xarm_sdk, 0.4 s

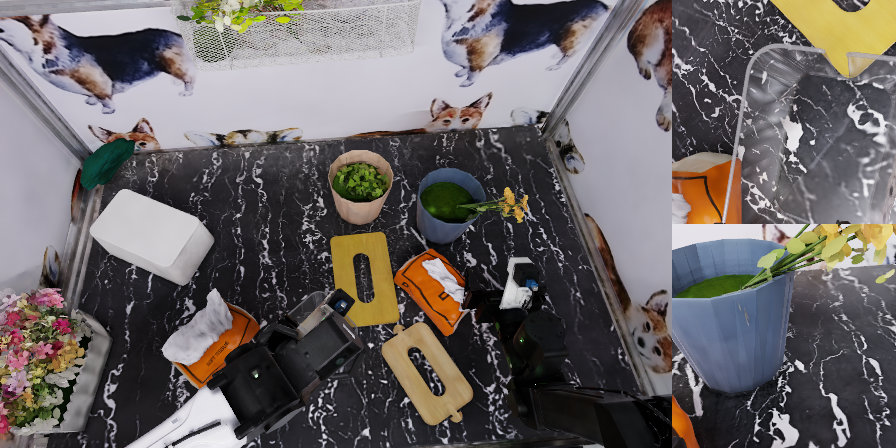R 344 -306 93, 97 -3 -25, -4 -100 -4, 93. L 234 62 164, 50 -3 -87, -62 -71 -34, 49. Camera 79 5 843, 47 -2 -88, -8 -100 -2
right.set_servo_cartesian([344.1, -305.7, 93.5, -171.5, -75.5, -10.4])
right.set_gripper_position(850)
left.set_servo_cartesian([233.6, 62.0, 164.3, -158.8, -21.9, -49.2])
left.set_gripper_position(450)

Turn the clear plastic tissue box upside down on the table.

right.set_servo_cartesian([344.1, -305.7, 93.6, -171.4, -75.5, -10.4])
left.set_servo_cartesian([216.0, 47.4, 170.7, -163.0, -21.1, -53.9])
left.set_gripper_position(460)
